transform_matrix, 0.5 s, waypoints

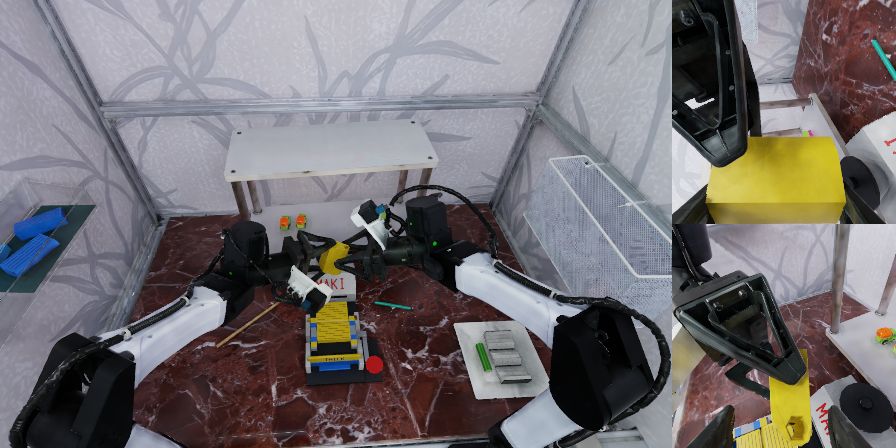R 341 -21 264, 24 92 -31, 94 -30 -17, 59. L 349 20 248, 42 -87 -27, -14 24 -96, 76. Camera -116 22 828, 70 -4 -72, -6 -100 0
right matrix: 0.253 0.938 0.236 0.341 0.249 -0.299 0.921 -0.021 0.935 -0.174 -0.310 0.264; gripper: 0.059
left matrix: -0.899 -0.138 0.417 0.349 -0.438 0.237 -0.867 0.020 0.020 -0.962 -0.274 0.248; gripper: 0.076

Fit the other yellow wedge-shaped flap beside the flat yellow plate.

right matrix: 0.284 0.928 0.243 0.347 0.250 -0.316 0.915 -0.004 0.926 -0.199 -0.322 0.244; gripper: 0.060
left gripper: 0.065
